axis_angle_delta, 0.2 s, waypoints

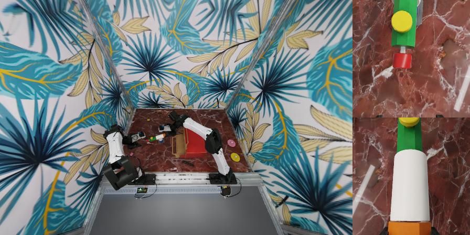R 300 140 153, -19 66 -73, 95 30 2, 33. L 220 329 175, 25 -46 -85, -92 -38 -6, 45. Camera -105 62 890, 63 -2 -78, -1 -100 2

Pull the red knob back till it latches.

right position: -1.7 1.3 -4.3; rotation: 0.28 0.31 0.91 5.0; gripper: 0.0
left position: -1.0 0.2 -0.8; rotation: 0.11 0.99 0.02 4.3; gripper: 4.4
